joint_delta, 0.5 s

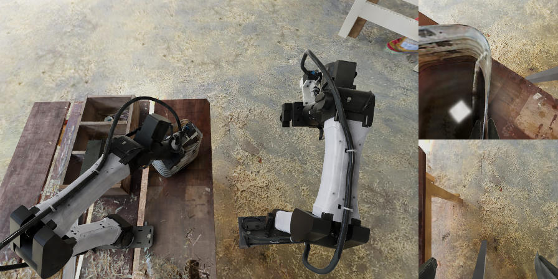R joints -14 78 99 -83 -6 -11, 279 -308 301, 48 0 -88, -2 -100 -1, 92. L joints -35 71 57 -41 12 19, 246 48 163, 34 -49 -81, -84 -55 -2, 4. Camera -90 -29 866, 47 -2 -88, -4 -100 0

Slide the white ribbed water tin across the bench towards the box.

L502435448538509491496
